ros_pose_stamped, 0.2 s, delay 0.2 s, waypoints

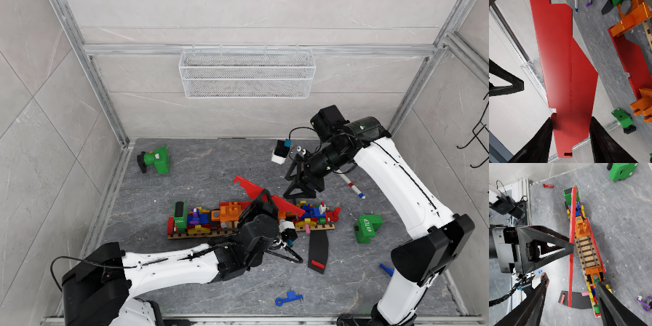R 297 -58 293, -3 62 -78, 97 -16 -16, 64. L 290 13 241, 96 -19 -22, -11 47 -88, 47. Camera -120 65 888, 64 -1 -77, 0 -100 1
right_pose: {position: {x: 0.2968, y: -0.0578, z: 0.2927}, orientation: {x: -0.737, y: -0.591, z: -0.194, w: 0.265}}
right_gripper: {position: 0.0642}
left_pose: {position: {x: 0.2901, y: 0.0127, z: 0.2408}, orientation: {x: -0.349, y: 0.699, z: -0.381, w: 0.496}}
left_gripper: {position: 0.0473}

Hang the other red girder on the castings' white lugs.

right_pose: {position: {x: 0.2968, y: -0.0579, z: 0.2927}, orientation: {x: -0.737, y: -0.591, z: -0.195, w: 0.264}}
right_gripper: {position: 0.0650}
left_pose: {position: {x: 0.2934, y: 0.0161, z: 0.2587}, orientation: {x: -0.371, y: 0.670, z: -0.403, w: 0.502}}
left_gripper: {position: 0.0361}
